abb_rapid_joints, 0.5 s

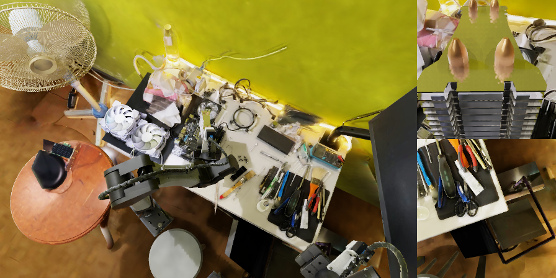R joints -13 76 97 -84 -7 -11, 272 -262 313, 47 2 -88, 0 -100 -2, 93. L joints -23 91 39 -7 -65 -47, 333 246 106, 55 75 -37, 76 -63 -16, 33. Camera 102 -20 1020, 24 26 -93, 73 -68 0
T_ROB_R: MoveAbsJ [-12.7,76.2,97.3,-83.7,-6.7,-10.6], vmax, fine, tool0;
T_ROB_R: g_MoveTo 93.1;
T_ROB_L: MoveAbsJ [-22.7,91.2,38.7,-6.7,-64.5,-47.1], vmax, fine, tool0;
T_ROB_L: g_MoveTo 32.9;

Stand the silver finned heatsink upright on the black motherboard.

T_ROB_R: g_MoveTo 93.2;
T_ROB_L: MoveAbsJ [-21.5,101.7,30.0,31.8,-72.2,-38.5], vmax, fine, tool0;
T_ROB_L: g_MoveTo 22.0;
